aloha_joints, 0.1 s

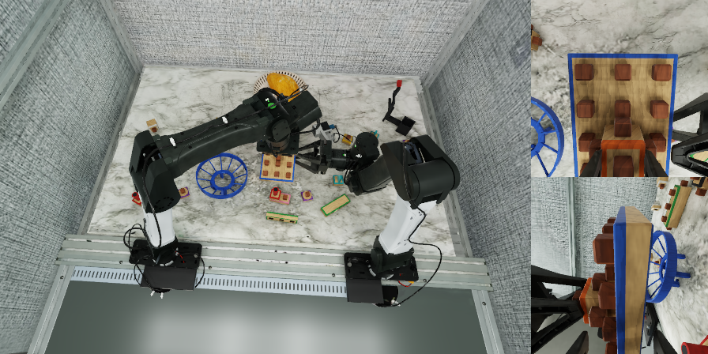R joints 16 107 28 79 -71 84, 271 -56 150, 4 100 -1, 11 -1 -99, 45. L joints -55 105 102 -70 -16 -50, 269 -2 195, 38 -6 -92, -6 -100 4, 30. Camera -173 11 865, 46 3 -89, 6 -100 0
[-0.960, 1.841, 1.776, -1.222, -0.287, -0.877, 0.33, 0.283, 1.860, 0.489, 1.383, -1.240, 1.468, 0.49]

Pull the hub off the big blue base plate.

[-0.960, 1.841, 1.776, -1.222, -0.287, -0.877, 0.00, 0.313, 1.869, 0.496, 1.392, -1.202, 1.478, 0.48]
